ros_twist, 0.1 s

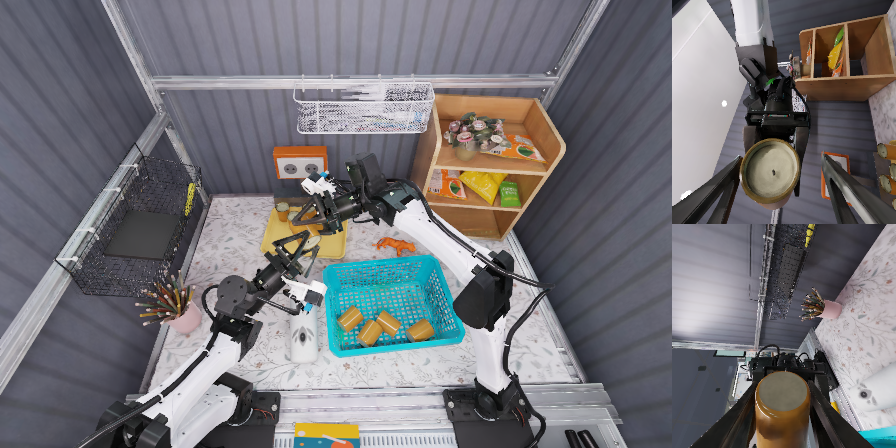R 306 139 347, -30 93 -21, 26 -13 -96, 49. L 270 118 330, 64 -72 27, 23 -15 -96, 78. Camera -123 60 873, 63 0 -77, -2 -100 -1

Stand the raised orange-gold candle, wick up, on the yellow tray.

right_twist: {linear: {x: 0.000, y: 0.000, z: 0.000}, angular: {x: 0.00, y: 0.00, z: 0.00}}
right_gripper: {position: 0.005}
left_twist: {linear: {x: 0.000, y: 0.000, z: 0.000}, angular: {x: 0.00, y: 0.00, z: 0.00}}
left_gripper: {position: 0.078}
